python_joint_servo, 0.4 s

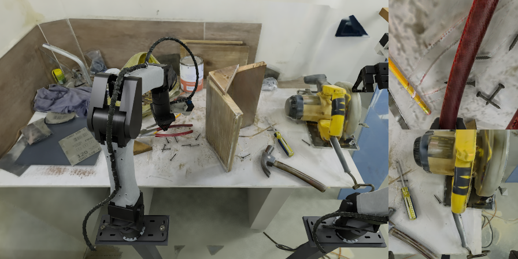R joints -13 77 99 -84 -7 -12, 275 -354 313, 48 1 -88, 1 -100 0, 93. L joints -11 110 83 -63 -1 56, 349 243 68, 1 2 -100, -92 -39 -2, 13. Camera -215 119 724, 64 2 -77, 1 -100 -1
right.servo_j([-0.229, 1.339, 1.731, -1.470, -0.116, -0.208])
right.gripper.move(0.093)
left.servo_j([-0.200, 1.914, 1.441, -1.093, -0.026, 0.970])
left.gripper.move(0.013)

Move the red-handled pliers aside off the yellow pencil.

left.servo_j([-0.128, 1.506, 1.012, -1.022, 0.084, 1.124])
left.gripper.move(0.000)
